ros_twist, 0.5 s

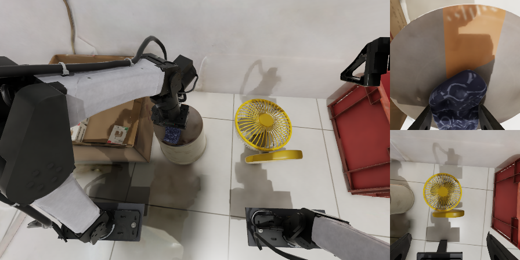R 271 -309 481, 48 -1 -88, -1 -100 1, 92. L 295 84 203, -2 0 -100, -14 -99 0, 53. Camera 49 -1 724, 41 2 -91, 3 -100 -1

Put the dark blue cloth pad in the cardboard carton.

right_twist: {linear: {x: 0.000, y: 0.000, z: 0.000}, angular: {x: 0.00, y: 0.00, z: 0.00}}
right_gripper: {position: 0.092}
left_twist: {linear: {x: 0.008, y: 0.008, z: 0.117}, angular: {x: 0.01, y: -0.05, z: 0.03}}
left_gripper: {position: 0.030}
